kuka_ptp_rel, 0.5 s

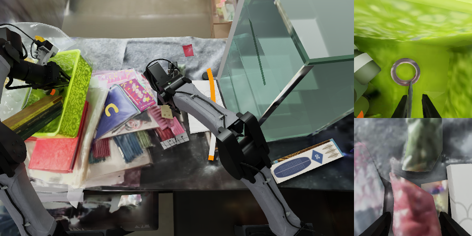R joints 37 147 126 -47 22 36, 492 -11 17, 48 -10 -87, -7 -99 7, 65. L joints 14 135 127 -72 31 10, 500 350 118, 25 -46 -85, -4 -88 47, 21. Camera 74 -8 773, 40 -1 -92, -3 -100 0

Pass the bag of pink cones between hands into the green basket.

R: PTP_REL {A1 0.08, A2 0.42, A3 0.54, A4 -0.02, A5 0.16, A6 0.16}
R: GRIP(62.6)
L: PTP_REL {A1 0.67, A2 -1.09, A3 0.18, A4 -0.74, A5 0.73, A6 -0.06}
L: GRIP(21.5)
